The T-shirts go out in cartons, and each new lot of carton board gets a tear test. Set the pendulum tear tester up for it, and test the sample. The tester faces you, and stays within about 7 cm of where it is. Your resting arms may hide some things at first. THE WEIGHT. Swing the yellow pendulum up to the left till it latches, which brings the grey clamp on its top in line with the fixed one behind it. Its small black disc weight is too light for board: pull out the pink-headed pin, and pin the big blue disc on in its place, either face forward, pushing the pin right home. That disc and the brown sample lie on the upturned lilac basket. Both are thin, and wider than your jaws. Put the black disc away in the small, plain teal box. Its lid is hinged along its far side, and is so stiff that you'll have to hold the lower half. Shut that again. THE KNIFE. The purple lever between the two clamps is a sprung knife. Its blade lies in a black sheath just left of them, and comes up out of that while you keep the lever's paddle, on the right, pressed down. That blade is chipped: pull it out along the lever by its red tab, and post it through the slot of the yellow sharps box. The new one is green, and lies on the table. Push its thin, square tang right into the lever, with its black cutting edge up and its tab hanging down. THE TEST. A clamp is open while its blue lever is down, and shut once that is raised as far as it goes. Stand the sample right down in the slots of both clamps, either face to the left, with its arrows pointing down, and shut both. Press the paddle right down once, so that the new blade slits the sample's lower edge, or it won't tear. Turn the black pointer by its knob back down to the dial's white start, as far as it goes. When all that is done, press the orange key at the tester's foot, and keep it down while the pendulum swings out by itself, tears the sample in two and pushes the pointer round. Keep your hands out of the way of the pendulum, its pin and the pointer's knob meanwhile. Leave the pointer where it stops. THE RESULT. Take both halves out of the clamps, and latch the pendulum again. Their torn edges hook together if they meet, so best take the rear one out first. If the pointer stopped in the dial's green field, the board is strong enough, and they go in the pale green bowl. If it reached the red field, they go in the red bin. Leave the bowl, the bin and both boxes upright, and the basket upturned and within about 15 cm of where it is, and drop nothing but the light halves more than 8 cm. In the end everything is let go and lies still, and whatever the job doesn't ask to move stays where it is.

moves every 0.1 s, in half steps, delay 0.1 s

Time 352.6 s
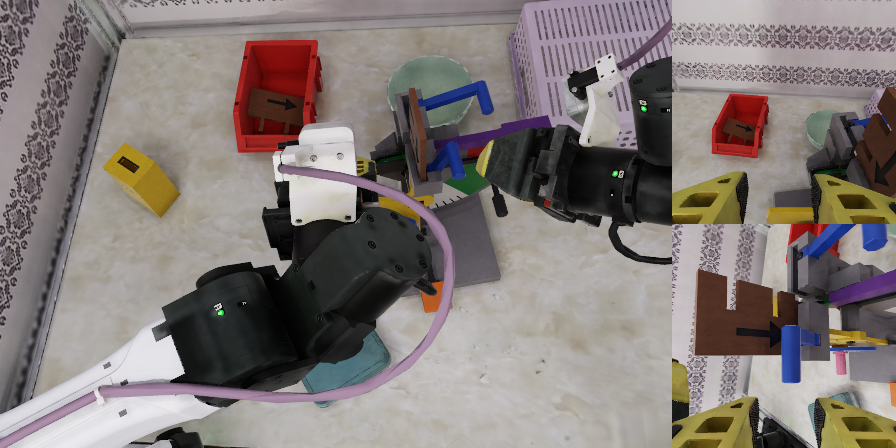C565 R520633321427551546561579509028 L482626319498533594600501502032

R456522535506502504500
R453534519500496500500
R454548509494492496500
R468544502494492496500
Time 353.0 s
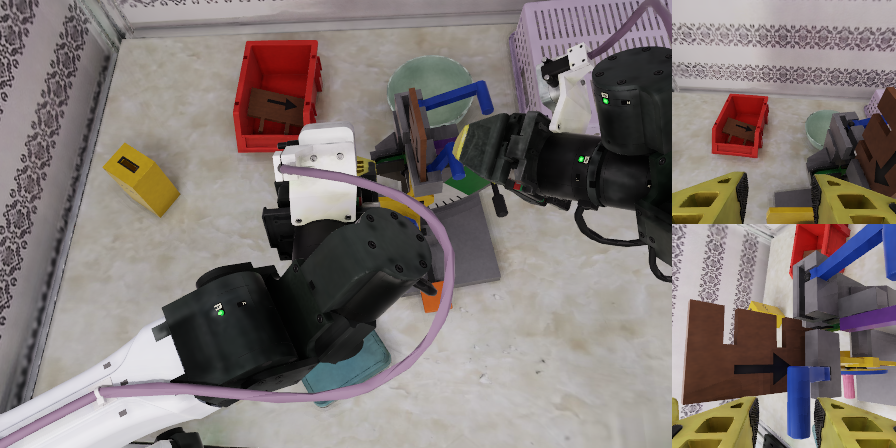C565 R514636326428550547561579509028 L482626319498533594600501502032

R480530497496494496500
R490514493500496500491
R491510491500496500491
R491510491500496500495
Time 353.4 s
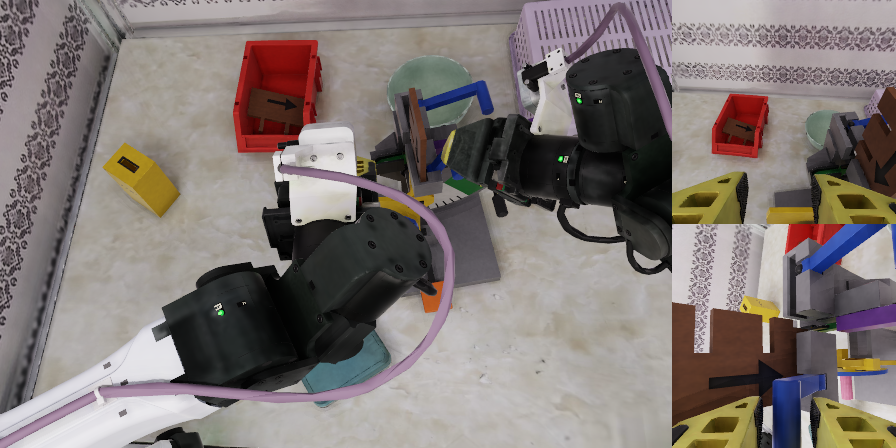C565 R512640327428552545561579508022 L482626319498533594600501502032

R491512491
R493512490
R495512492
R508510493502494500500
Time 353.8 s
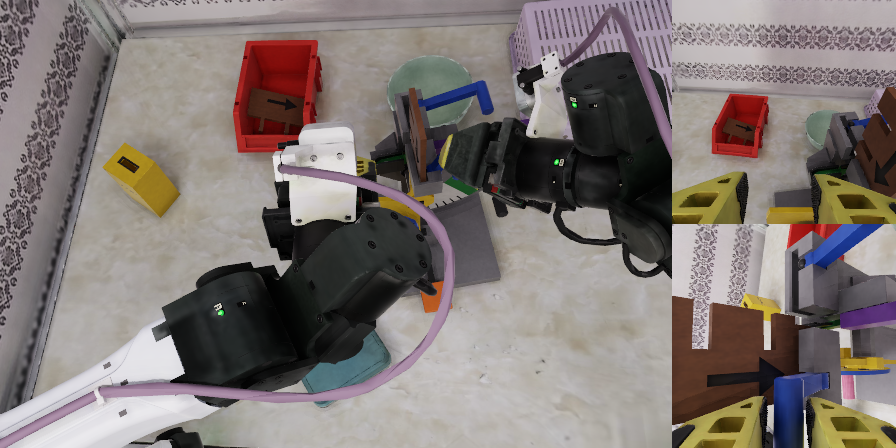C565 R511641327427552545561578509020 L482626319498533594600501502032

R520508495506490502500
R528512500510492503500 L506502496500490500500
R534520502508494501500 L511504491500480500500
R534528500504498500506 L529508490500478502500
